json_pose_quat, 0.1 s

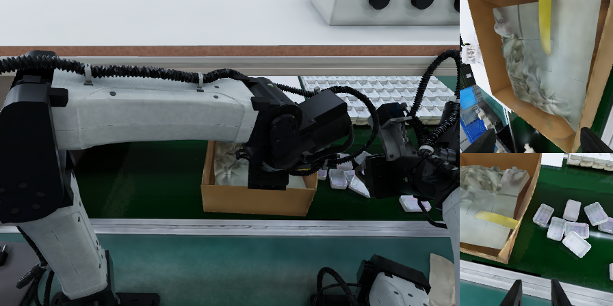R 197 -250 182, 72 15 -68, 20 -98 0, 26. L 234 -59 177, 66 1 -75, -75 4 -66, 73. Camera -158 1 559, 73 2 -68, 1 -100 -1
{"right": {"position": [0.197, -0.250, 0.182], "rotation": [0.041, -0.911, -0.090, -0.399], "gripper": 0.026}, "left": {"position": [0.234, -0.059, 0.177], "rotation": [0.257, -0.649, 0.673, -0.244], "gripper": 0.073}}

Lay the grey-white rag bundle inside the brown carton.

{"right": {"rotation": [0.041, -0.911, -0.090, -0.400]}, "left": {"position": [0.233, -0.058, 0.180], "rotation": [0.254, -0.651, 0.671, -0.249]}}
